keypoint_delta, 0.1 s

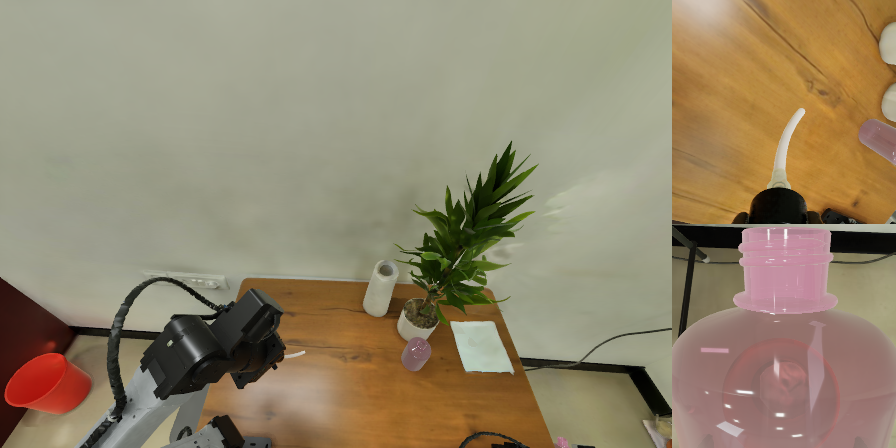R 664 1017 40, -1 80 59, 100 2 -1, 61. L -108 603 203, 27 92 29, 73 -39 56, 25. Camera 890, 2 72 69, 100 -3 0

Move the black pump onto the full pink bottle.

R502496499510501499498498500 L500500500482510486519490514
